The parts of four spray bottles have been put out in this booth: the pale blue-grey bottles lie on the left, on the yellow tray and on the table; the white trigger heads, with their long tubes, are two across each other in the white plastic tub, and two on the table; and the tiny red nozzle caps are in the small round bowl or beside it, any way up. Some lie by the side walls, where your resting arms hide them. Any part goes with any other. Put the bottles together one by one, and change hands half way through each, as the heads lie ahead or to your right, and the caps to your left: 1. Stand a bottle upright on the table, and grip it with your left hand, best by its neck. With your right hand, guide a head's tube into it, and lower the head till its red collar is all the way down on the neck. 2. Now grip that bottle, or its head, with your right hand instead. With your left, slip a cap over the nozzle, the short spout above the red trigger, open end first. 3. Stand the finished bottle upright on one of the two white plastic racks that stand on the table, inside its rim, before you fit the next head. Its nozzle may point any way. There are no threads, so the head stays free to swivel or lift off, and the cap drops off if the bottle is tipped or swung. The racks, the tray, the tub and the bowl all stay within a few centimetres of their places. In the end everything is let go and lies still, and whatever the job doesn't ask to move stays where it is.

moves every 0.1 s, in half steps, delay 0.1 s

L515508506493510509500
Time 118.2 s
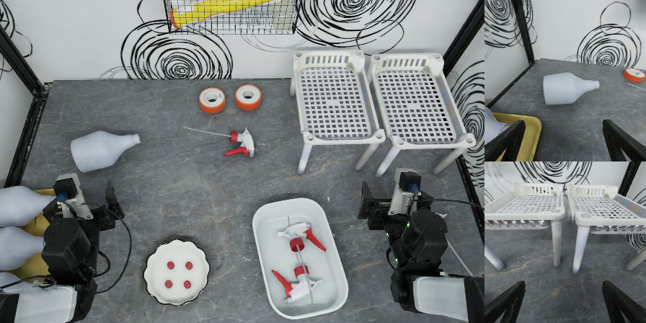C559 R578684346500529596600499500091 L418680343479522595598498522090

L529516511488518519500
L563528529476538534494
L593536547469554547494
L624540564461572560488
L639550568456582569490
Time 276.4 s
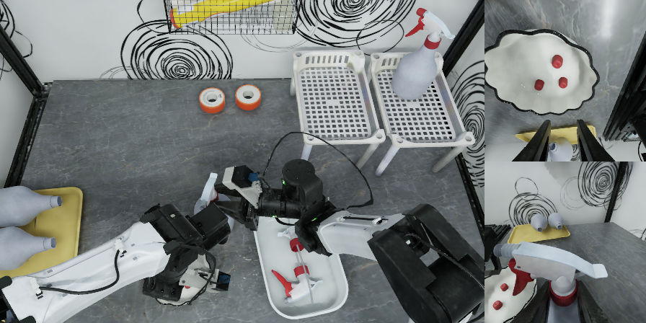C559 R484674333403518514515501599031 L462690298473596503484499401031

hold
L507514505502500498500
L515528508503500494500
L513544508
L510552503502500496500
L506552501
L508546501
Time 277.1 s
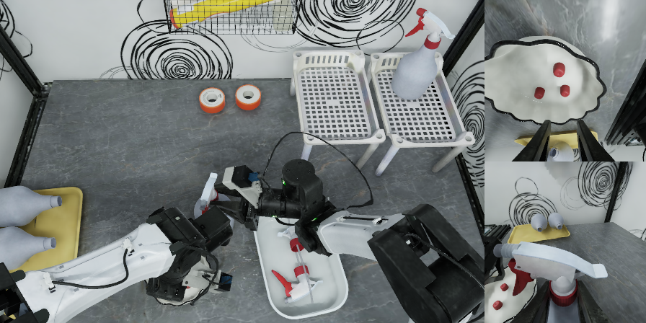C559 R484674333403518514515501599031 L463695298473596503484499401031

L506538503502500496500
L502532500
L500530500500500498500
L498528498
L496526498
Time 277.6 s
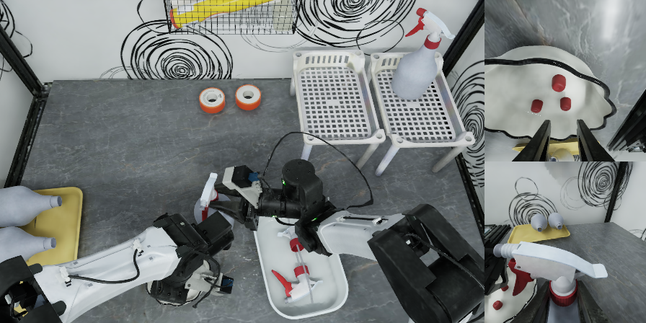C559 R484674333403518514515501599031 L463700298473596504484500401031

L494524497
L494520497
L496518500
L496514500
L496512500
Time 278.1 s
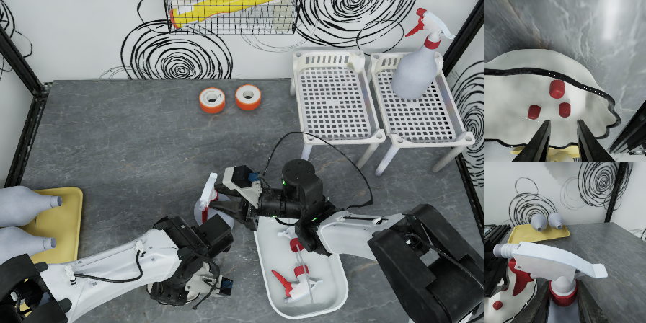C559 R484674333403518514515501599031 L463702298473596504484500401031

L496512498
L496512498
L498510498
L500506500
hold
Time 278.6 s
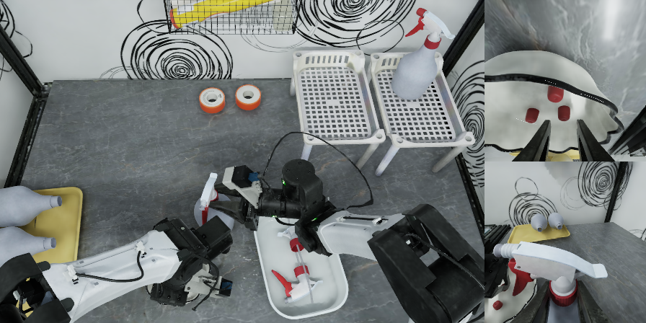C559 R484674333403518514515501599031 L463703298474596504484500401031

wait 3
L498502500
L500504502
L498510502
L496514502
L494516501
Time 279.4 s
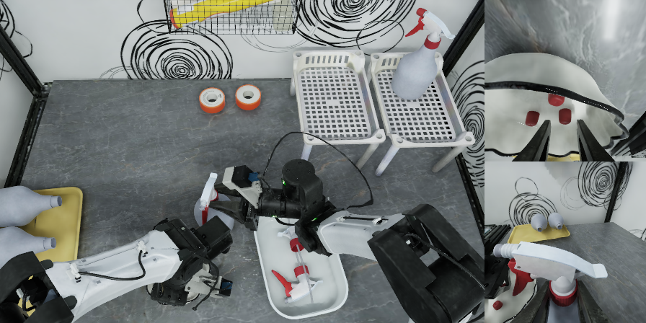C559 R484674333403518514515501599031 L462705298473596504484500401031

L494518501
L498514502
L500510502
L502504504
hold
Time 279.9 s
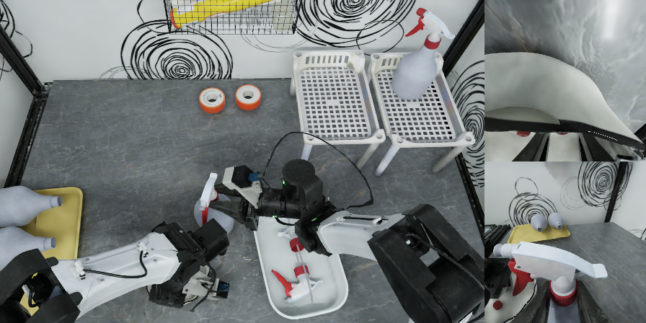C559 R484674333403518514515501599031 L461707298473596504484499401031

hold
hold
L502500500500500500494
L502500500500500500494
L500500500500500502488
L502498500500500500488
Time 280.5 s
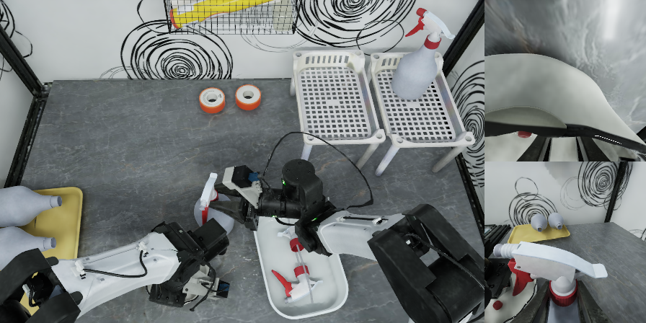C559 R484674333403518514515501599031 L461708298473596504484499401022

L502498500500500500489
L502498500500500500491
L502498500500500500492
L502498500500500500495
L502498500500500500504
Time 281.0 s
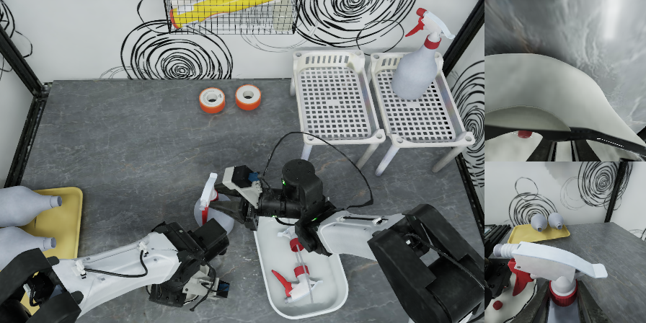C559 R484674333403518514515501599031 L461708298473596504484500401015

L496484496498500504500
L491470491495500506500
L494442495498500504500
L500420498500500500500
L504418500
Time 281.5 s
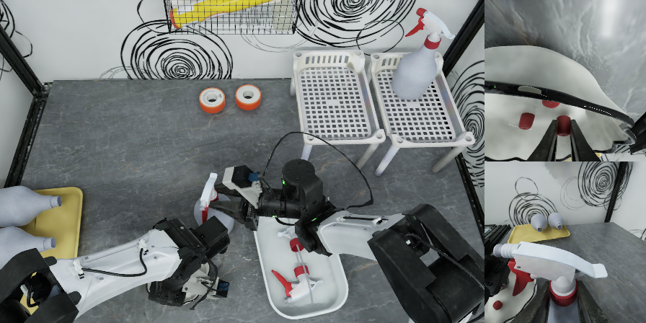C559 R484674333403518514515501599031 L461703298472596502484498401015

L502430500502500496500
L495458493
L491476491
L493484493
L496484498
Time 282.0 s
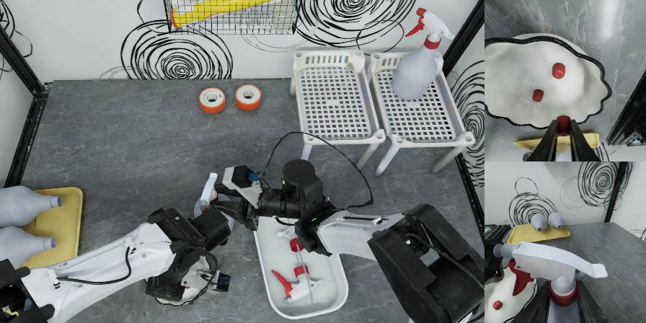C559 R484674333403518514515501599031 L461696298472596503484498401015

L500486498
L500486500
L500486500
L502490500
L502496500
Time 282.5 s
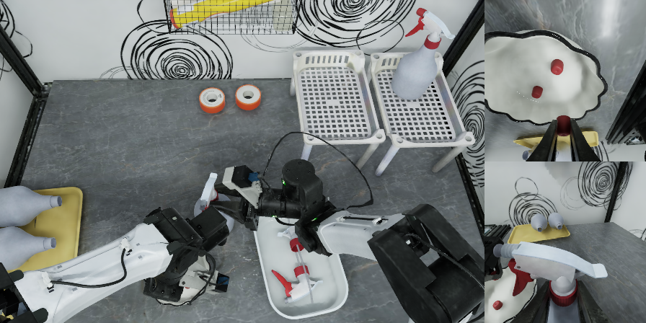C559 R484674333403518514515501599031 L461694298473596504484499401015

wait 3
R500498504500506500500 L506496503503492492500
R501498508500512500500 L511490505506484485500
R503496510500520500500 L520468518514466465500
R505494513498528500500 L529452529520452448500
R507490513500538500500 L535434546526434430500
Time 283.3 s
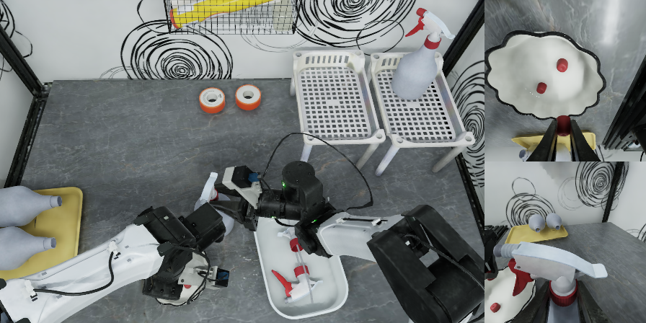C559 R484674334403517519520501598031 L462689300484598507495506400015

R507490513500544500500 L540424553531426421500
R507492511500548500500 L542422555532422415500
R507494511498548502500 L544422555532420411500
R507496509498542502500 L544422557530422411500
R505496507498536502500 L545418561532424411500
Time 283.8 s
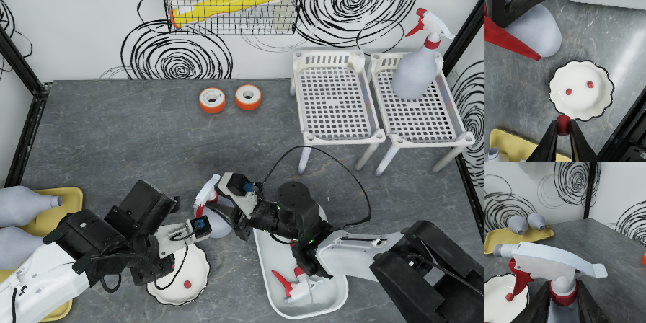C559 R483674333411519542543500590031 L465672308522592531548517414015

R506498505498526502500 L547424564531434419500
R506498503498520502500 L547430566528442427500
R506498503498512502500 L547448566520456444500
R506498503498508502500 L545464563517468458500
R506498501 L536478554513480473500
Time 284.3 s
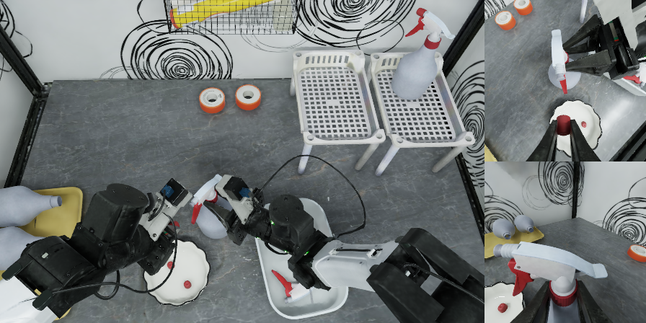C559 R483674334416518551552501586031 L470661316540575553578503438015

R504498500 L531488546510490483500
R504498500 L522492535509494489500
R504498500 L517488528509496491500
R504498500 L515486524511498491500
L513486524511498493500
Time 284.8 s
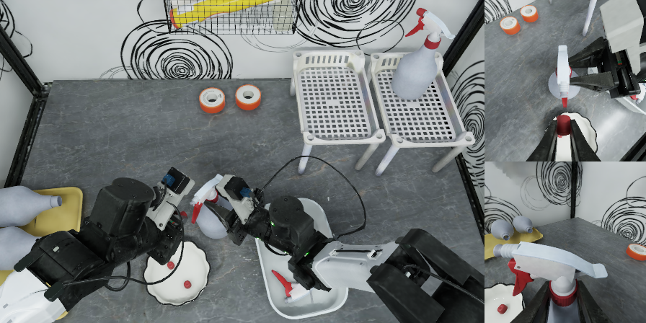C559 R484673334416518552553502585031 L472662319541573555580500441015

L513486524511498493500
L514488522509498493500
L512490519509498493500
L508492515507498495500
L505494511
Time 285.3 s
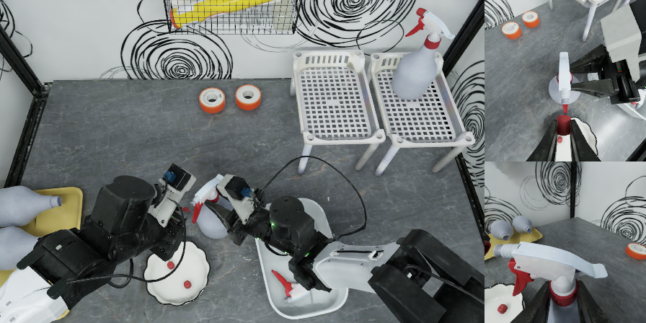C559 R484673334417518552553502585031 L474660321542570557581499441015

L502500504
hold
L498504498
L498506498
L498504498
L498504498
L498504498
L498504498
L498504498
L498504498
L498504498
L498504498
hold
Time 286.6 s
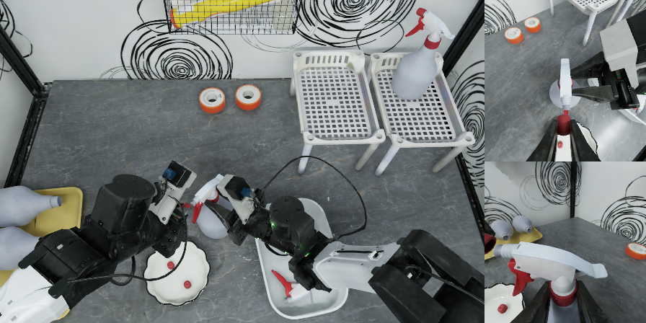C559 R484673334417519552553502585031 L474660322543569558581500441015

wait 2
L504496500498498500500
L510490501498496500500
L513488508
L517482514
L514476518
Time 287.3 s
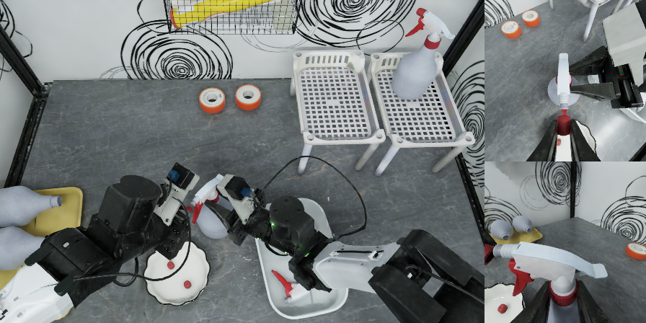C559 R484673334417519552553502585031 L475662322541572556582499443015

L514476518
L512474515504500496500
L511472513507500495500
L509472511507500495500
L509472509507500495500
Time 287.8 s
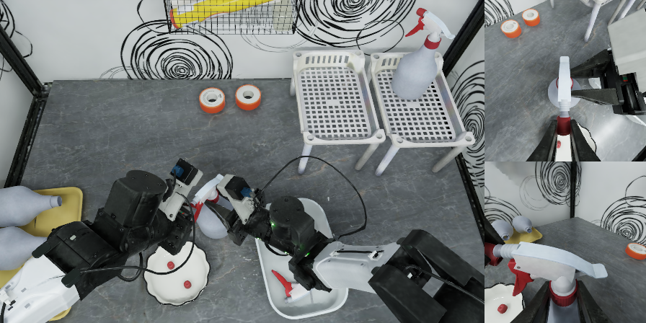C559 R484673334417519552553502585031 L476662323540572556582499443015

L507472509507500495500
L507474509507500495500
L507476507507500495500
L507478507506500497500
L507482507504500496500
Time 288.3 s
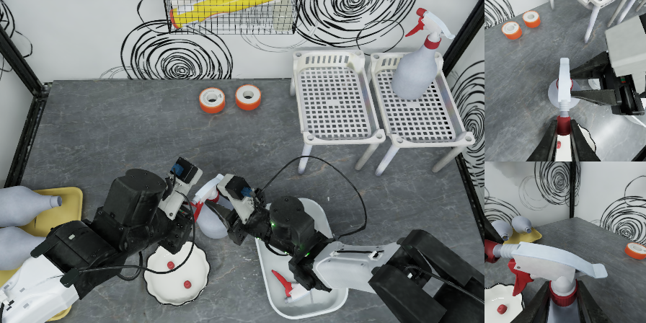C559 R484673334417518553554502584031 L476661323540572557582499443015

L506486505
hold
L498508498
L498508496
L498508496
L498508496
L496508498
L496508498
L496508498
L496508498
L496508498
L496508498
